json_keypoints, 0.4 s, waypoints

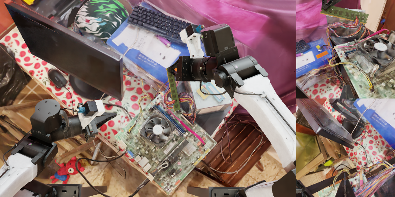R 365 -74 528, 30 63 -72, 23 -78 -58, 2. L 236 98 482, 36 -88 -32, -92 -38 1, 0. Camera 55 -10 1207, 31 1 -95, 2 -100 0
{"right": {"points": [329.5, -149.6, 614.6, 362.3, -65.7, 534.5, 367.5, -83.0, 521.6]}, "left": {"points": [192.8, 203.4, 521.0, 226.6, 94.4, 482.6, 245.1, 102.1, 482.3]}}

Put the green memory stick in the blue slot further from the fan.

{"right": {"points": [288.3, -97.2, 618.6, 307.3, -45.9, 511.3, 317.7, -62.5, 507.1]}, "left": {"points": [192.8, 203.3, 521.0, 226.4, 94.3, 482.4, 244.9, 101.9, 482.1]}}
